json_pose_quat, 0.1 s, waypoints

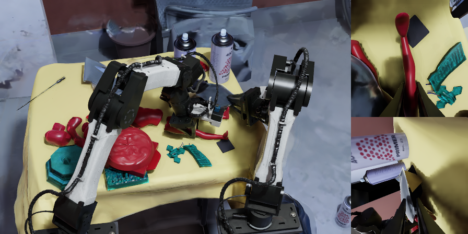R 395 -236 43, 69 63 -35, -37 -12 -92, 21. L 308 -107 19, -15 -29 -94, -91 42 1, 24. Camera -576 51 1125, 65 -8 -76, -12 -99 0
{"right": {"position": [0.395, -0.236, 0.043], "rotation": [0.537, -0.724, 0.391, -0.186], "gripper": 0.021}, "left": {"position": [0.308, -0.107, 0.019], "rotation": [0.144, 0.531, -0.831, 0.085], "gripper": 0.024}}

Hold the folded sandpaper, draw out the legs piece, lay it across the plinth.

{"right": {"position": [0.394, -0.236, 0.042], "rotation": [0.538, -0.727, 0.384, -0.184], "gripper": 0.001}, "left": {"position": [0.308, -0.108, 0.019], "rotation": [0.145, 0.531, -0.831, 0.086], "gripper": 0.018}}
